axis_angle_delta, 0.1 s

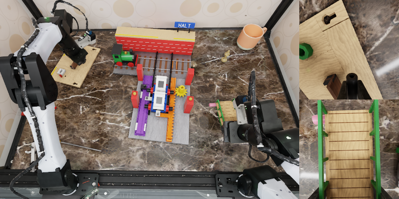R 184 -275 72, 40 3 -92, 6 -100 -1, 67. L 518 341 46, 18 0 -98, -64 -76 -12, 15. Camera -3 5 702, 43 3 -90, 1 -100 -3

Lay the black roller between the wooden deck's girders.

right position: 0.3 -0.1 0.2; rotation: -0.32 -0.95 0.03 1.0; gripper: 2.6
left position: -2.1 -4.5 6.0; rotation: -0.06 -0.25 -0.97 3.4; gripper: 0.0
